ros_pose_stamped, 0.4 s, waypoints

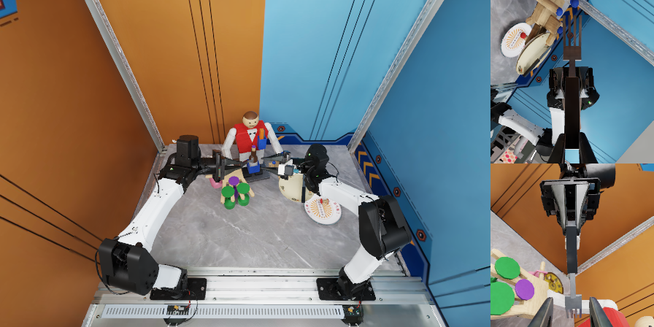R 358 -9 311, 5 100 4, 63 -6 77, 33. L 328 82 342, 26 -93 -25, 60 -5 80, 13. Camera -123 55 885, 64 1 -77, 0 -100 -1
right_pose: {position: {x: 0.3583, y: -0.0092, z: 0.3111}, orientation: {x: -0.251, y: -0.648, z: -0.684, w: 0.224}}
right_gripper: {position: 0.0333}
left_pose: {position: {x: 0.3275, y: 0.0823, z: 0.3418}, orientation: {x: 0.717, y: 0.335, z: -0.100, w: 0.603}}
left_gripper: {position: 0.0133}

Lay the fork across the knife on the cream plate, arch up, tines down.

right_pose: {position: {x: 0.3601, y: 0.0522, z: 0.3150}, orientation: {x: -0.231, y: -0.651, z: -0.689, w: 0.222}}
right_gripper: {position: 0.0340}
left_pose: {position: {x: 0.3277, y: 0.0824, z: 0.3418}, orientation: {x: 0.717, y: 0.336, z: -0.099, w: 0.603}}
left_gripper: {position: 0.0000}
